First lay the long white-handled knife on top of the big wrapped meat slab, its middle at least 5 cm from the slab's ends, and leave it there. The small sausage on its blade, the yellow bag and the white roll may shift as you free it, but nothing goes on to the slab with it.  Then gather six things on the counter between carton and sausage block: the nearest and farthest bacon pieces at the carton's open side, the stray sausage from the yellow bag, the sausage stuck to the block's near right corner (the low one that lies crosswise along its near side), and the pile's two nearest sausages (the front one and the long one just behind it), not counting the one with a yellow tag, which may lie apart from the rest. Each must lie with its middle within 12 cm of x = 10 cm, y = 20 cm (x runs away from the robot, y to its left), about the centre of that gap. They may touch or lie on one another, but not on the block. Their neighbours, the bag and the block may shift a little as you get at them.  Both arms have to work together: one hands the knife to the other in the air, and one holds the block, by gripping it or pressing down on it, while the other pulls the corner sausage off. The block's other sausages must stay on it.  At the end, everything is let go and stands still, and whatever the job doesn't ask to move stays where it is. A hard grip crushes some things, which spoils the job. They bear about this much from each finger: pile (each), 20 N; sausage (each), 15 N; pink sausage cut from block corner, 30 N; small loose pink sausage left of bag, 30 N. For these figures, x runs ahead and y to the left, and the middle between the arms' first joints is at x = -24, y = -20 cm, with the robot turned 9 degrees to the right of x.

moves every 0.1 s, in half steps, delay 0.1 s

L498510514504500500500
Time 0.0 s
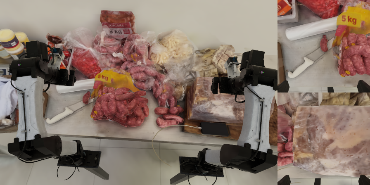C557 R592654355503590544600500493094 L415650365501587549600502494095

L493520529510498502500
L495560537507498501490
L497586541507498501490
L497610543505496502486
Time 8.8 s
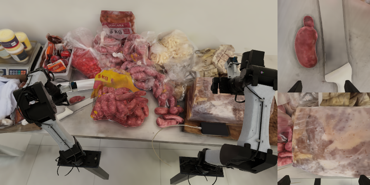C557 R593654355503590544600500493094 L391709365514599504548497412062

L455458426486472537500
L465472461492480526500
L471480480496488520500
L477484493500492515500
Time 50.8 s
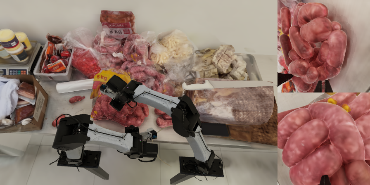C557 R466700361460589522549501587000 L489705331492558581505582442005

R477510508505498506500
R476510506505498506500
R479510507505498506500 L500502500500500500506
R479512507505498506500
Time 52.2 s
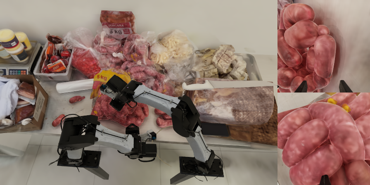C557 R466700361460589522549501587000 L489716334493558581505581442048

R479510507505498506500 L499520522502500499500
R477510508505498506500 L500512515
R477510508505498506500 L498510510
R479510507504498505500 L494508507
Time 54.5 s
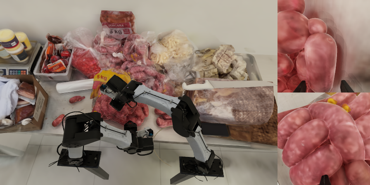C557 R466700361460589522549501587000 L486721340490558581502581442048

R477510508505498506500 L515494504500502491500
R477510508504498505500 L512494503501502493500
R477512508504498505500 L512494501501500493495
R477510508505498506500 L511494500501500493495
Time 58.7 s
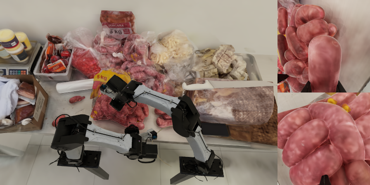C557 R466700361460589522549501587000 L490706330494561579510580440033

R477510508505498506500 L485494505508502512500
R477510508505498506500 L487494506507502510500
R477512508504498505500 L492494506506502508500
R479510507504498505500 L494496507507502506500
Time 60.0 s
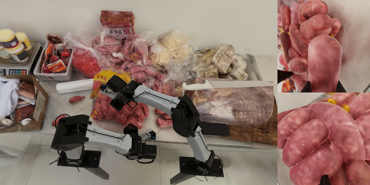C557 R466700361460589522549501587000 L488705330492557581505582443033

R477510508505498506500
R477510508505498506500
R487502501503498503500 L475494489485496507500
R498494496500498500500 L449484479472494515500
R508460494501500502500 L421448472454488510500
R516426493503502501500 L404412467443482500500
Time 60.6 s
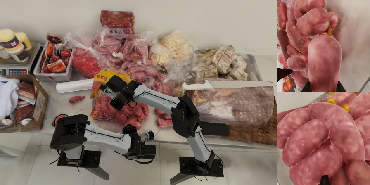C557 R466700361460589522549501587000 L483703328489563577502578437033

R544396491503510503500 L402392476441472485500
R569368488505516506500 L405390484442466478500
R614362481505526506500 L403426504453458478500
R649364474504534505500 L401460519460450479500
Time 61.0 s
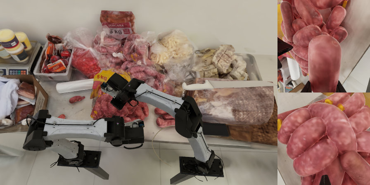C557 R471690359460588525553500585000 L470685329488580558524559423033

R673380475503542501500 L401488534469442479500
R677396475502544499500 L407498542475438474500
R676410471501544497500 L412502548481436471500
R674416467499542498500 L416506551483436468500
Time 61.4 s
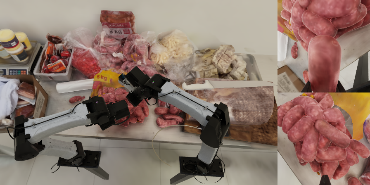C557 R498673356465587535571500570000 L449683339475588541560547436033

R671416466499542498514 L424506554487436466500
R671418466500540500506 L428506559490436463500
R674432467499540498508 L432504564493436461500
R677448468497540497505 L435500571495434460500
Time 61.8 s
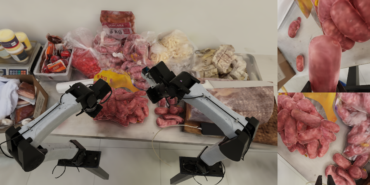C557 R522661355472585544585501553010 L431685348471593524586536465033

R678466472491540495525 L439498578500434461500
R677476475489538494520 L439498583502434462500
R675484474489536494530 L434502578505434463500
R669484470489532496520 L432506577505430463500
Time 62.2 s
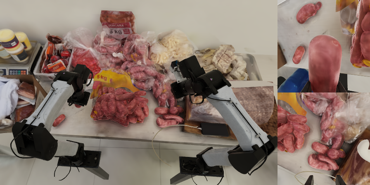C557 R548658358484587547595500531041 L418686356474596511596526495033

R663484468490532498529 L428510574507426462500
R656480467490530498520 L426510575508424464500
R648476468493530499528 L425510578509424465500
R640470474496530500518 L422508579509424465500
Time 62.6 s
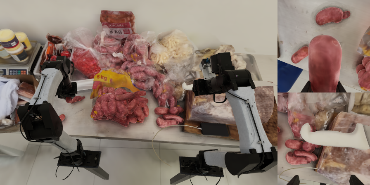C557 R580657358500589545600500501083 L400690368485599500592514538033

R604472477498520501516 L416514586513428470500
R570478479498512501508 L413518590514432474500
R525482478498500501505 L429550576514448478500
R501478478 L444576565514462483500
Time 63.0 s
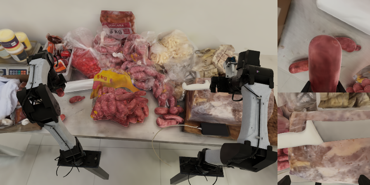C557 R594656358505590543599499489094 L384696379493600499576507565033

R489478476501492502500 L473606537510476484500
R489480476501494502500 L489622525509486485500
R489480476 L502614514508490488500
R490480478 L504594518508492490500
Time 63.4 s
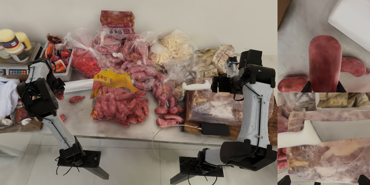C557 R594656357504590543600500491094 L383713378497600494572506569033

R491482480 L500560524512494492500
R493488485 L501536526514494492500
R495492489 L502518523512494492522
R498492495 L502510519509494491522
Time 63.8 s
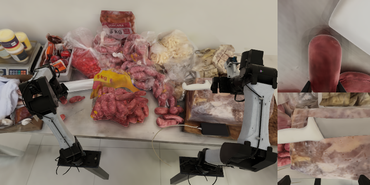C557 R593654355503590543600500493094 L382720379497600495572505569040

R499496498 L503510516509494491514
L505508511507494490500
L507508510507494490500
L506508508506494489500
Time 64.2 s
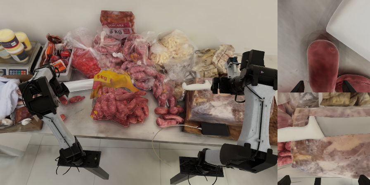C557 R592654355503590543600500493094 L382720380496600497572505570053

L505508506505496491500
L504508505504496494500
L503504503
hold
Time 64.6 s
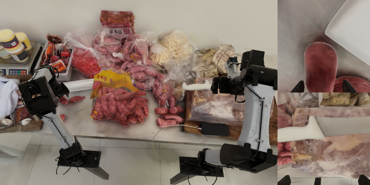C557 R592654355503590543600500493094 L383721380500600500570500571053

hold
hold
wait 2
L504482489495502498500
L510464482491502495500
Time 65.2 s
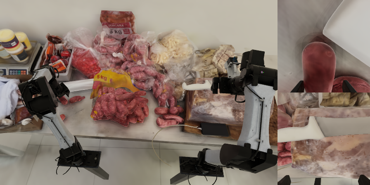C557 R592654355503590544600500493094 L383721380501600500570500571053

L518426487497510497500
L523390503506518499500
L563376498517536499500
L599372486523552496500
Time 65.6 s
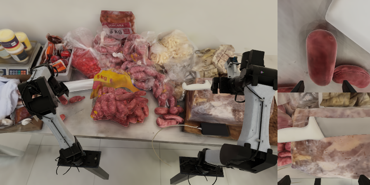C557 R592654355503590544600500493094 L387710379502600500575498567053

L643384471524566494500
L661406458520574491500
L663424457520576491500
L659432463523576492500
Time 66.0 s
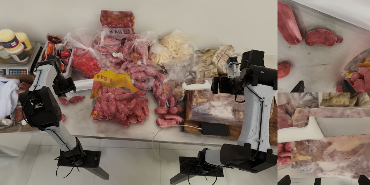C557 R592654355503590544600500493094 L411696374507599509593490536053

L660446465525574493500
L664458465527574492500
L667474462526574490500
L667480466528574489500
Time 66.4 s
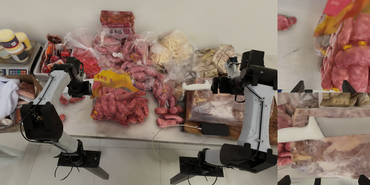C557 R592654355503590544600500493094 L438692366515598513599485496053

L669480470528574489500
L669478472530574489500
L670478474532574488500
L670478469533574485500
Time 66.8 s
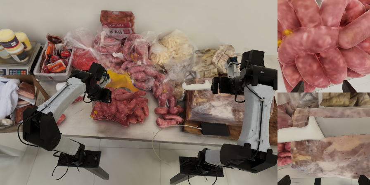C557 R592654355503590544600500493094 L465692359525596515589484456053

L673478470533576485500
L676480471532576483500
L678488477532576483500
L685484482535578480500
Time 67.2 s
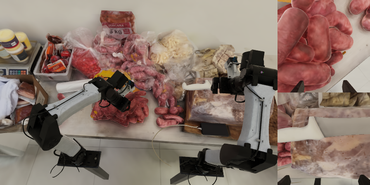C557 R593654355503590544600500493094 L487694351532594512568486428053

L684496480534578478500
L683508477532578479500
L672524473529576481500
L668528473526572480500
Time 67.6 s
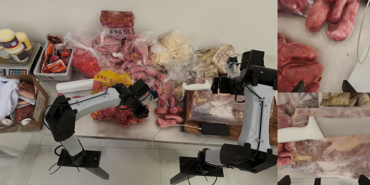C557 R593654355503590544600500493094 L512701346539592507535492407053

L638514479521558479500
L612498486520546480500
L577478496515530480500
L553468500511520482500
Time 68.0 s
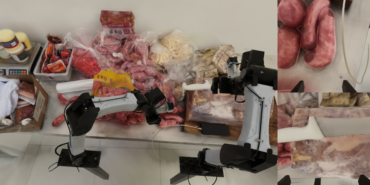C557 R593654355503590544600500493094 L526708342542591502513497401053

L538466502509512485500
L533470500507510486500
L531470501508508488500
L529472500506508489500
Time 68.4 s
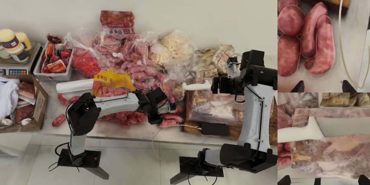C557 R593654355503590544600500493094 L528707343545589503510498401053

L526474499506508489500
L519484498503506492500
L508492499
L502496499
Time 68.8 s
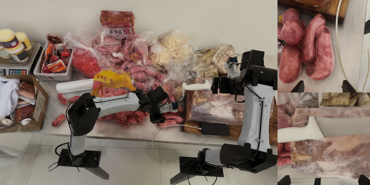C557 R593654355503590544600500493094 L531704343548587503507500400053

hold
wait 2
L515518495501492502500
L532538492502486504500
L544570487501484508500
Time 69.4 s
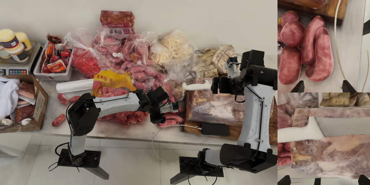C557 R593654355503590544600500493094 L534707341549587503507500400053

L547594488499484512500
L532586499500486511500
L519564509501488506500
L509528516503488501500
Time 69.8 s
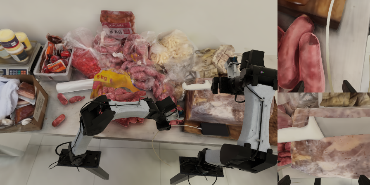C557 R593654355503590544600500493094 L539719338544590503509499400053

L507514515503490501500
L501514513503490503500
L500516509502492504500
L499520503502492504500
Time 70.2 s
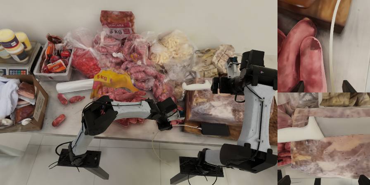C557 R593654355503590544600500493094 L541719339546589504511499401053

L500524496502494504500
L500526491502494504500
L498530490501494506500
L492530493499494507500
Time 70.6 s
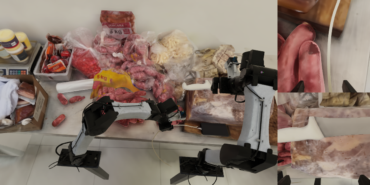C557 R593654355503590544600500493094 L543719338547588505511500401053

L486532498500494509500
L484530498498494510500
L484530498498494510500
L484530498498494510500
L484530498498494510500
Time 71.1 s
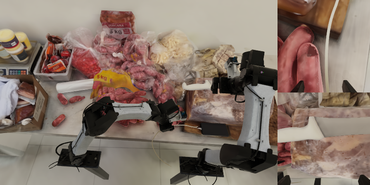C557 R593654355503590544600500493094 L543719338547588506511500401053

L484530498498494510500
L484530498498496510500
L483528497498498510500
L485526496498498510500
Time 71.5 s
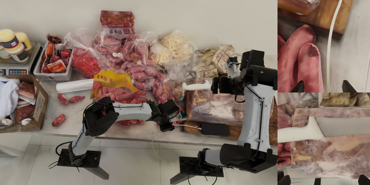C557 R593654355503590544600500493094 L544719338547588507514501401053

L484526494497500508500
L483524492495500509500
L483524492495500509500
L483524492495500509500
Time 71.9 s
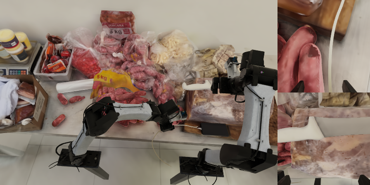C557 R593654355503590544600500493094 L544719339547588508514502401053

L483524492495500509500
L482524490495500509500
L482524490495500509500
L482524490495502509500
L480514500505500511500
L479502512514498511500
L480490518530498513500
L480478524544498511500
L478486519549500511495
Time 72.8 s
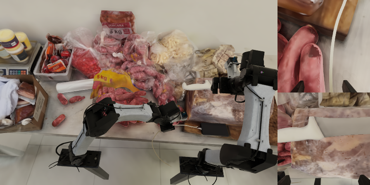C557 R593654355503590544600500493094 L544720339544588519515514402053

L474494512551502510495
L481498515536502508495
L485502516524502509500
L487506515510500508500
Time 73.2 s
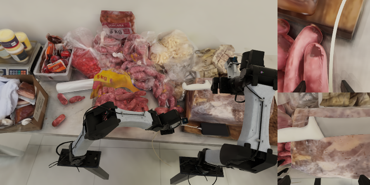C557 R593654355503590544600500493094 L543721340543584534513531406048

L491514513506500508500
L490514511503500507500
L491512509501502508500
L490512507499502507500
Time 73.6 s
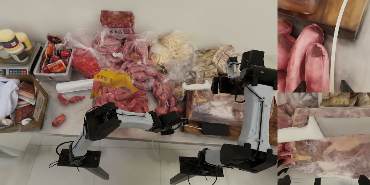C557 R593654355503590544600500493094 L543722341542583537514535407048

L489512505499502507500
L488510503499502507500
L488510503498502505500
L490510502498502505500
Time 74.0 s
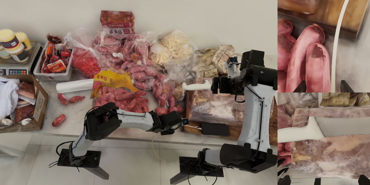C557 R593654355503590544600500493094 L543722341542583538513535407048

L490508502
L492508501
L492506501
L492506501
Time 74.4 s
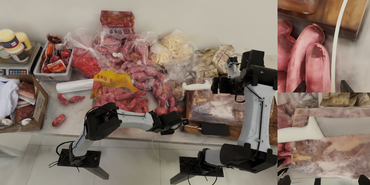C557 R593654355503590544600500493094 L543722341542583537512536407048

L492506501
L492506501
L492506501
L492506501
L492506501
L494506501
L494506501
L494506501
L494506501497500503495
L494506501497500503495
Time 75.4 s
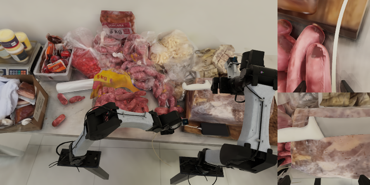C557 R593654355503590544600500493094 L543722341542583537512535407046

L493506499497500503495
L494508496497500503495
L494508496497500503495
L493508494497500503495
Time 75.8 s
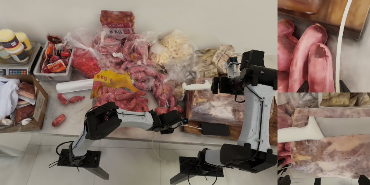C557 R593654355503590544600500493094 L543722342542583538513536407039

L492508493497500503495
L494508492497500503495
L493508490497502503495
L493510490495502504495
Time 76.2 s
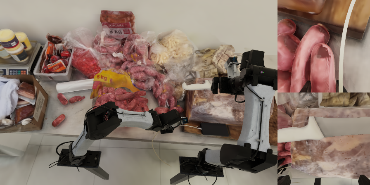C557 R593654355503590544600500493094 L543721343542582538514536408034

L494510487495502504495
L494510487495502504495
L494508487497502503508
L489504485496502506500
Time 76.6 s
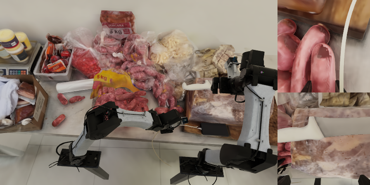C557 R593654355503590544600500493094 L543721343542582538514536408033

L484500483495502509500
L480480480495502509500
L474462477495502509500
L461430478496504506500
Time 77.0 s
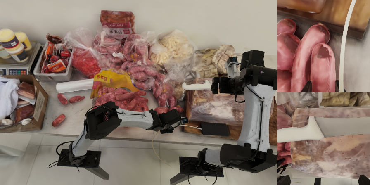C557 R593654355503590544600500493094 L543721343541583538513535407033

L452398480496504502500
L453364493501504493500
L467332509506502480500
L496324521514502467500
